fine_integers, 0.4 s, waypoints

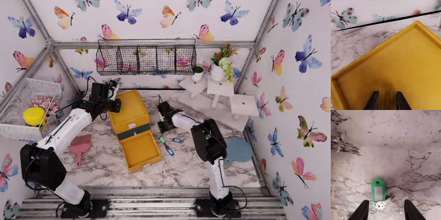R 423 -66 36, 34 15 -93, 39 -92 0, 45. L 451 187 237, 70 -17 -69, -24 -97 -1, 21. Camera -117 -62 893, 62 0 -78, 0 -100 0
42346,-6625,3612,-29492,-6030,-5667,4509,45142,18749,23690,27838,-3494,11982,2052

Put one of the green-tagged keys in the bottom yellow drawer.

43141,-5517,2684,-29459,-5547,-6242,4614,43751,19155,21083,28418,-3596,10699,1982
